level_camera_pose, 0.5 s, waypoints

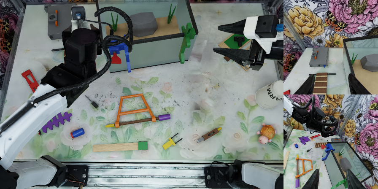R 171 429 286, -92 24 32, 23 -33 92, 46. L -192 572 424, -21 30 93, 97 16 17, 58. Camera 844, -1 94 34, 100 2 0
R543607322408524532523467592046 L452643356479530593597516517058

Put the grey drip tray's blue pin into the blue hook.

L421673383484543589599509513059
